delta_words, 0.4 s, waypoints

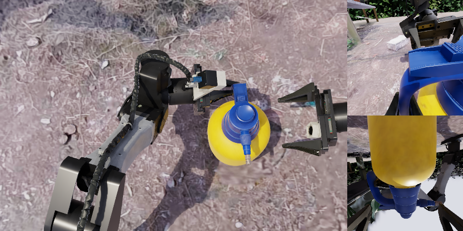R 150 730 133, -97 23 -3, 1 -11 -99, 93. L 50 744 212, 98 16 7, 6 8 -99, 14. Camera 929, -11 97 20, 99 11 0

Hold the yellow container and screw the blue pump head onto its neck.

R right 2 up 5 cw 1 tipleft 1 close 1 L left 1 down 2 away 1 tipnear 1 open 23
